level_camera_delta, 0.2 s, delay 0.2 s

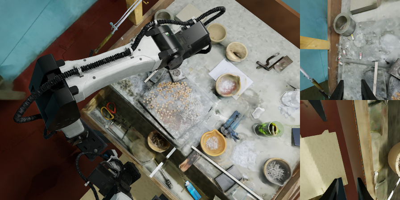R -68 803 -90, 13 95 30, 76 -28 58, 30. L 48 580 317, -6 80 60, 69 47 -55, 27. Camera 740, 2 97 22, 100 -2 0

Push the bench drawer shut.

R556498551514499478501 L500500500500500500499
